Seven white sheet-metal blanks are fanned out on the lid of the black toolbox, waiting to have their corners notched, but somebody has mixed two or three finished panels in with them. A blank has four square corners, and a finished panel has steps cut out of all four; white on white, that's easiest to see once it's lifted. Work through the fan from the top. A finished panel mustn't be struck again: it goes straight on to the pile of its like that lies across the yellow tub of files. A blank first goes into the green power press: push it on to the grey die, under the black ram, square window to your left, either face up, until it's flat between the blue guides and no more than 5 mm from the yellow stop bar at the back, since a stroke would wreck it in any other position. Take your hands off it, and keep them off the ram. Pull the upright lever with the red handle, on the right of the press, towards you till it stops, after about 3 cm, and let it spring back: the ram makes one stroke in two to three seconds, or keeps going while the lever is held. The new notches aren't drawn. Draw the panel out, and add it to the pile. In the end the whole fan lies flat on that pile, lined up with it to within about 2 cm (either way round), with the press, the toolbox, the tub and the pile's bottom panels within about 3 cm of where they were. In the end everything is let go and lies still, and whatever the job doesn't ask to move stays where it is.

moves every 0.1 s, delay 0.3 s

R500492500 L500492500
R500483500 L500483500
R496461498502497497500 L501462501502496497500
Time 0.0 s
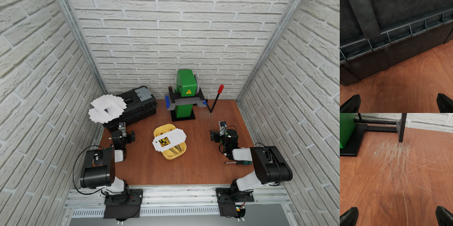C552 R590707374495546589599492509093 L430708371488548587599506510093

R491441498505494493500 L501442504506493495500
R475433490511485480460 L505438507514480484460
R460440479513476468460 L507449505518468474460
R446454467516471455471 L507464503524459464460
R444459463520470447492 L501465503531451459476
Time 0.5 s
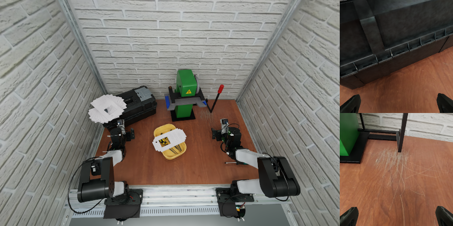C552 R589695373494542591599488512084 L431697371486545588599503514083

R445466462525473443500 L495459510542447458486
R447469463530476442500 L492455517550445458500
R449477465534480442500 L491457522555448462500
R449478466539482443500 L491458523558452466500
R459478473539488453500 L490464514549463474500
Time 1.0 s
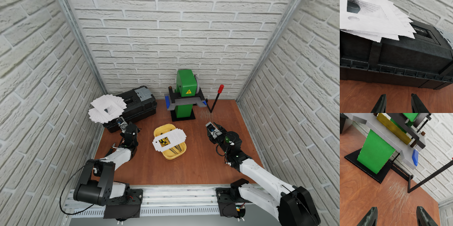C552 R564673360472523593568436536046 L440686375462530587578460548030

R468476480537492462500 L490470504538474481500
R485479491527498476500 L490475495525484488500
R496480497518501487500 L494482496516490492500
R502483500512503495500 L498490498509495496500
R502488500507502498500 L500495500505497497500
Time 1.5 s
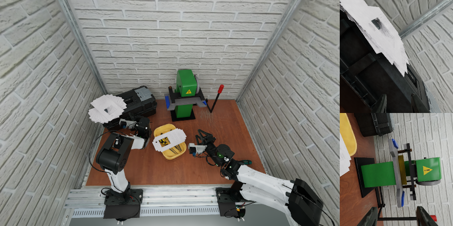C552 R543670347454508589508401513046 L439678384430505572538418543030

R501492500505502500500 L502497501503498498500
R501495500503501500500 L502498501
R501496499 L502499502
R500497499
R500498499
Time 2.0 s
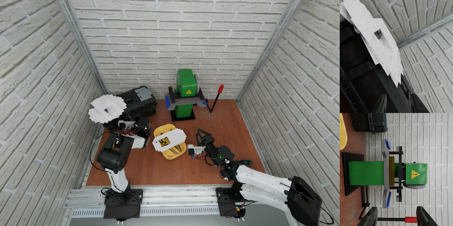C552 R543666347456501590499400501046 L438674383426501567531412536030

R500498500
hold
hold
hold
hold
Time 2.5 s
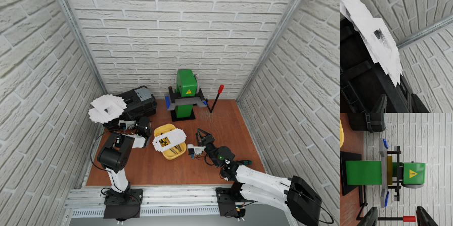C552 R543665347456500590500400500046 L438674384425501567531412535030

L496501503503498497500
L491503505506496494500
L484504512517492486500
L478506517526488479500
L472505520528487478500
L470504518527488480500
L473503514519493486500
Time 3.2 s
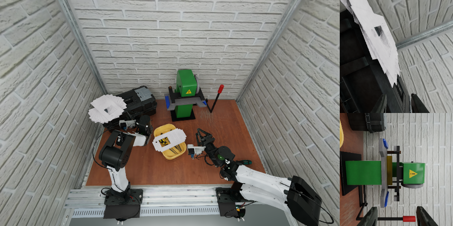C552 R543665347456500590500400499046 L437674387423500564522406527030

L477504513511497492500
L484504509505499496500
L491503507
L497502504
L500501503
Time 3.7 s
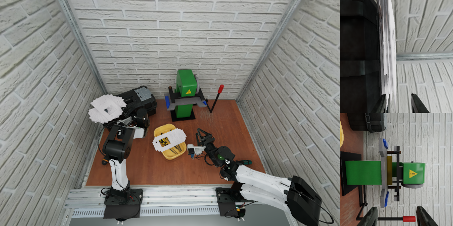C552 R543665347456500590500400499046 L428675393416500554501400502030

L500501502
L499501502
L498501502
L498501502
L498501502500501500470
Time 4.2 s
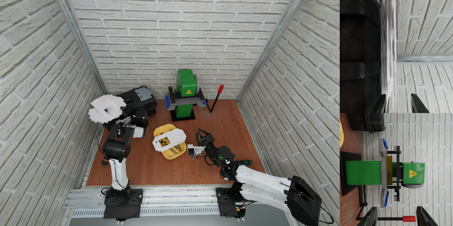C552 R543665347456500590500400499046 L427675394416500554500400500030

L498501502500501500470
L499501502500501500489
hold
hold
hold
hold
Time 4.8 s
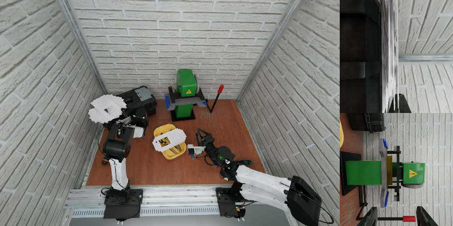C552 R543665347456500590500400499046 L427676394416501554500400500002

hold
L500498500
L500495500
L501485498500501500499
L502475496
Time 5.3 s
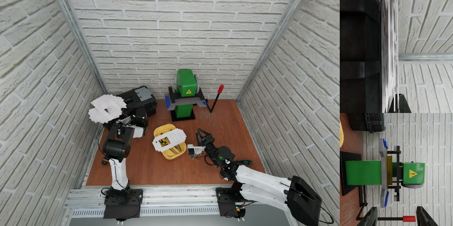C552 R543665347456500590500400500046 L427676395416501555500400500002

L519469488500512500499
L535464480501521500499
L559469469503536499499
L579477465503546499499
L589486464502553499499
L591489465503555499499
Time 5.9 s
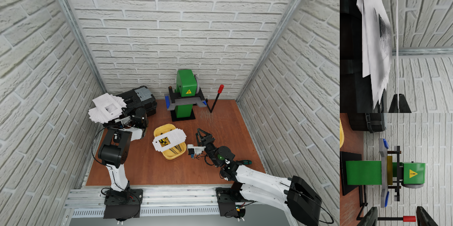C552 R543666347456500590500400500046 L431670391423502564500400503002

L589489463503555499499
L589489460503555498499
L585490457503552498499
L582491453504550498499
L579494450503548498499
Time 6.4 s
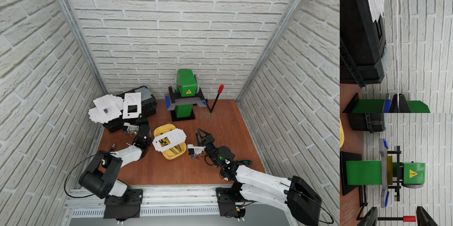C552 R543666347456500590500400500046 L464668377479504598501400504002

L576494448503547498499
L575491446504547497499
L573488444505547496499
L567488446505543495499
L561487449505540495499
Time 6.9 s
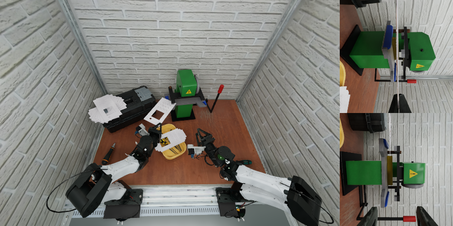C552 R543666347456500590500400500046 L495670360541507591504400506002

L543485463505529495499
L528479475506520494499
L514470486508510492499
L509468493509505491499
L506470495508503492499
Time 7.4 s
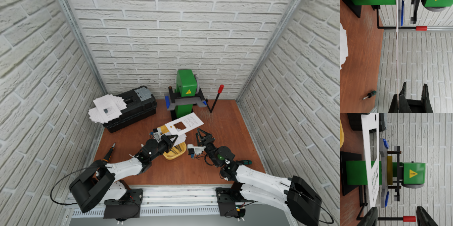C552 R543666347456500590500400500046 L517675344579511561508401509002

L504470497508501492499
L503470498509501492499
L503470498509500492499
L502471499508500492499
L501475499507500493499
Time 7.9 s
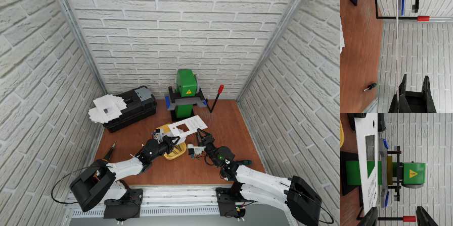C552 R543666347456500590500400500046 L519675341582511556508401509002

L499482501505499495499
L498489501503499497499
L498495501
hold
hold
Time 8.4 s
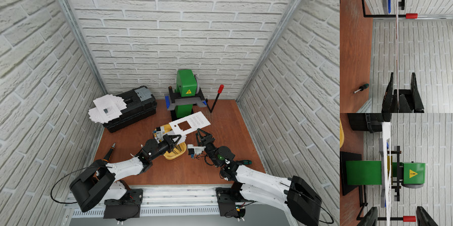C552 R543666347456500590500400500046 L521668341583502555501400502002

L499502501
L499502501
L499502501
L500503500
L500503500
L500503500
L500503501
L500503501
L500503501
L500502500
L500502500
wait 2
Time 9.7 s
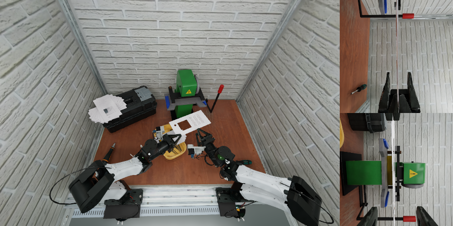C552 R543666347456500590500400500046 L520667341583501555500400501002

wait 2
R499501501499501501500
R498502503499501502500
R493501512499501503500
R489498521500501503500
R489494523502501503500
R492490520503500503500
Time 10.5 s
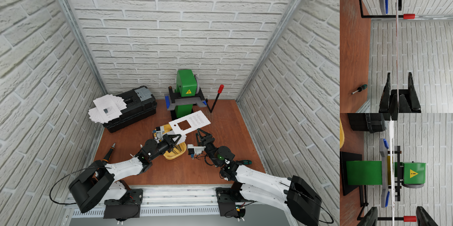C552 R543666347456501590500400501046 L520667341583501555501400501002

R495493509503499503460
R496499503502499502460
R497501500501499501473
R498502499501499500495
L500500500500500500515
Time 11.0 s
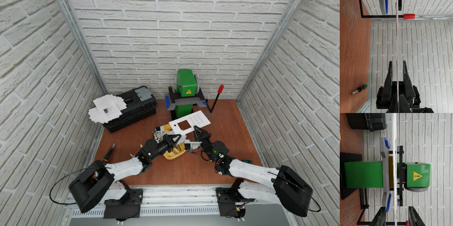C552 R540667354458501591500400502016 L520667341583501555500400501002

L500500500500500500515
L500501499500500500511
L500503499
L500505500
L500505500
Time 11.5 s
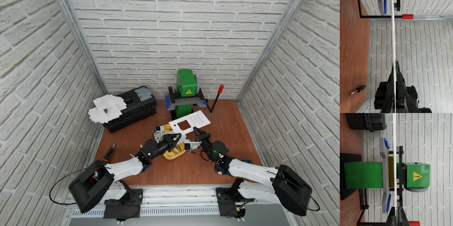C552 R540667354458501591500400501002 L520666341583500556499400501015

L499503499499500502535
L497501498499500502535
L490498493499500502518
L484497489
R501503504500505500499 L472502489499497503500
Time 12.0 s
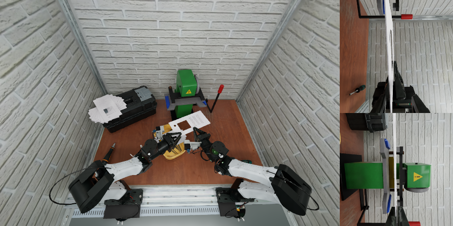C552 R540668354457501590501400501002 L520666341583499556499400500041

R503508507500510500499 L462513489498495505500
R508520520498522499499 L454521514499482507500
R512525531498532499499 L451524537501472509500
R510513543501528501499 L450534560501461512480
R508494550505522504499 L444537572501454514480
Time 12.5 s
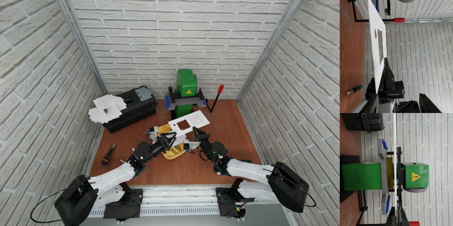C552 R539669355460500592501400500002 L511660337580495559497400496050

R506480547508513507499 L434532571503448514489
R505479542507508506499 L424521566505445514500
R502486526505504504499 L414503558508441514500
R498490514503501502499 L408500552507439515500
R496492506 L402504537502436516500
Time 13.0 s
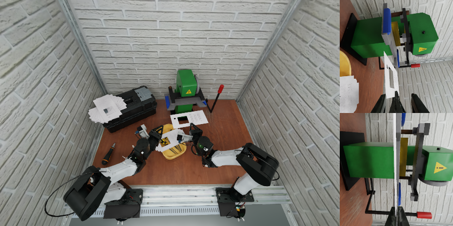C552 R540678370484503599497400503002 L492673359543506590515401499031

R496492505 L399510525498433517500
R497492505 L401511512494435516500
R497492505 L405512505491439515500
R498494504 L424511502491455511500
R499498502 L444511502492469508500
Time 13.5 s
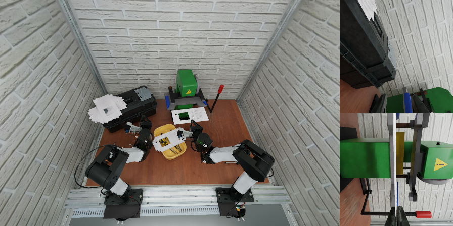C552 R541677375486501599499400501002 L460674379469501595531406511030

L469512500492484505500
L485512500493492504500
L493513500493496503500
L496513501493498503500
L496513501494498502500
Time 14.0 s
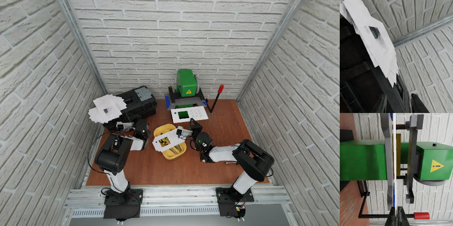C552 R540675376486499599500400499002 L437673382429498571530409528030

L496514501494499502500
L497513501494499502500
L498510501495499502500
L500506500497500501500
L500503500
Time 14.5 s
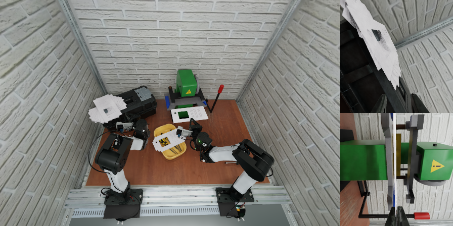C552 R540675376486499599500400499002 L436674382428499569530410531030

hold
hold
hold
hold
R500501506 L497499503505501495500
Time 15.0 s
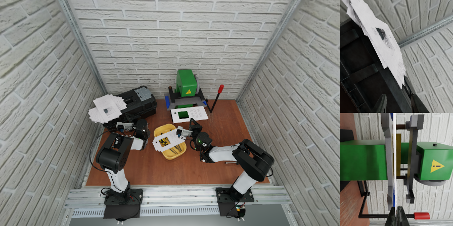C552 R540675376486499599500400499002 L435677382427501569532412534030

R500502511499500500499 L495499506510501491500
R499502524 L488498513521501481500
R497503534498500500499 L484498520530502473500
R494506541 L481498524530503473500
R492510543497499500499 L482499525526504476500
R490512541497498500499 L488499522517505484500
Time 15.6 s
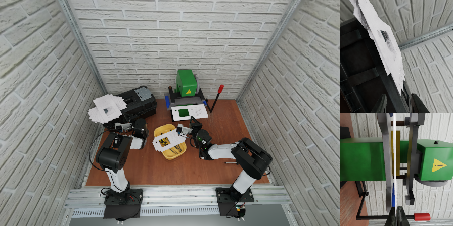C552 R541674381488499599501400499002 L432676383426501567522406525030

R490512539497497499499 L492500520510505491500
R491510535498497500499 L498501513505505495500
R492508531499497500499 L501502509503504497500
R492508524499497500499 L503500505502503498500
R493508518498497500499 L503499504502502498500
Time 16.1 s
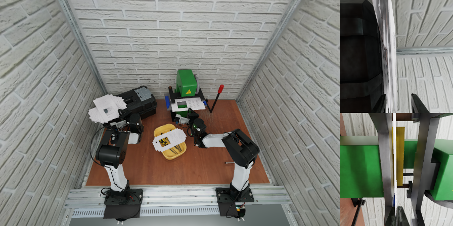C552 R539676399490499599500400499002 L423676390425500567502400502030

R494507511498498500499 L503499504502502499500
R495506508 L503499504502502499500
R496505508 L503499504502502499500
R496503508 L502498503502502499500
R496503507499499500515 L502498502
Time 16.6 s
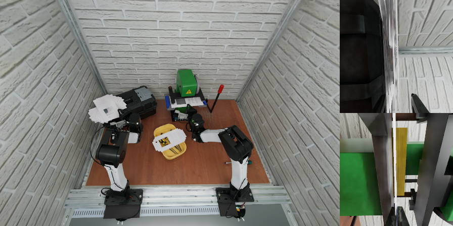C552 R537676407489498599500400498002 L423677391426501567501400502030

R496503507499499500515 L501498501
R497504506499499500511 L501498501
R498509501
R498511500497499499500
R499510500497499499500
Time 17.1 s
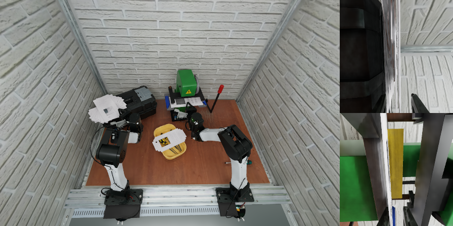C552 R537675408489497599501400497015 L424677392427501568500400501030

R499506498498499500538 L500500500501500500470
R500501496499499500538 L500500500501500500470
R501497488499500500521 L500500500500500500489
R503494479
R510491466498500505500 L500498499
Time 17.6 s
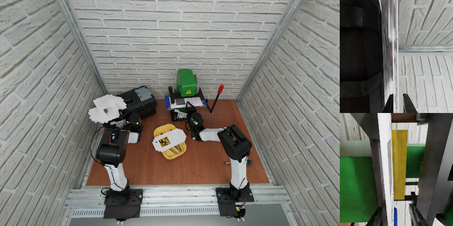C552 R536676409488498599500400498042 L424676392427500569500400500006

R516483457499500510500 L500496499
R532472462498500530500 L500486498
R546466471497500546500 L500475497
R561465482495499563500 L500470496
R571468489492499572500 L500465495
